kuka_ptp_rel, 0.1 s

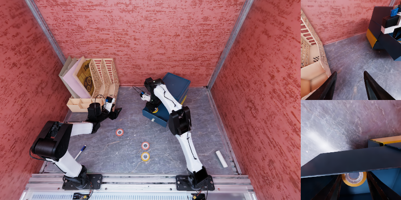R joints 26 140 139 -86 -1 -26, 429 -84 114, 6 4 -100, 79 -61 2, 52. L joints -10 97 39 35 21 8, 429 169 127, 79 -50 -36, -53 -85 1, 59. Camera -124 -67 881, 64 1 -77, 1 -100 0

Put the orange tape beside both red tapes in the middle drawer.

R: PTP_REL {A1 0.09, A2 -0.40, A3 -0.72, A4 0.52, A5 0.22, A6 0.28}
R: GRIP(65.0)
L: GRIP(59.5)
